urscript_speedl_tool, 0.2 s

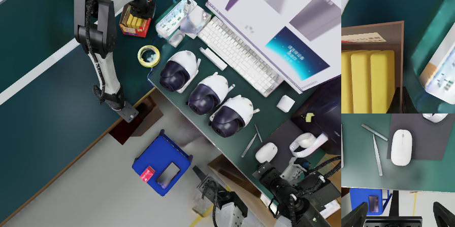R 358 652 -124, 20 96 21, 74 -1 -67, 93. L -112 742 579, 8 96 25, 97 -2 -25, 3. Camera 803, 0 99 15, 100 0 0

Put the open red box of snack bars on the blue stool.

speedl(in_tool([0.000, 0.000, 0.000, 0.00, 0.00, 0.00]), a=5) # right
rq_move(1) # right
speedl(in_tool([0.001, 0.001, -0.007, 0.01, 0.01, 0.03]), a=5) # left
rq_move(253) # left
